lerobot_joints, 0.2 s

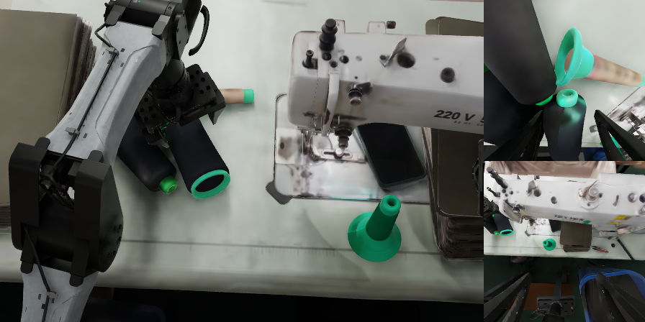R joints -13 75 98 -83 -6 -12, 273 -275 318, 50 -1 -86, 0 -100 1, 95. L joints -15 150 143 -80 9 -42, 489 75 42, 1 -16 -99, 44 -89 14, 74. Camera -1 -4 849, 48 0 -88, 0 -100 0
{"right_j1.pos": -13.2, "right_j2.pos": 75.4, "right_j3.pos": 98.2, "right_j4.pos": -83.1, "right_j5.pos": -5.7, "right_j6.pos": -11.7, "right_grip.pos": 100, "left_j1.pos": -15.1, "left_j2.pos": 150.0, "left_j3.pos": 143.3, "left_j4.pos": -80.3, "left_j5.pos": 8.6, "left_j6.pos": -41.5, "left_grip.pos": 78}

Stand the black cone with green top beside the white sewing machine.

{"right_j1.pos": -13.2, "right_j2.pos": 75.4, "right_j3.pos": 98.2, "right_j4.pos": -83.1, "right_j5.pos": -5.7, "right_j6.pos": -11.7, "right_grip.pos": 100, "left_j1.pos": -15.8, "left_j2.pos": 152.7, "left_j3.pos": 145.1, "left_j4.pos": -81.4, "left_j5.pos": 7.4, "left_j6.pos": -41.7, "left_grip.pos": 78}
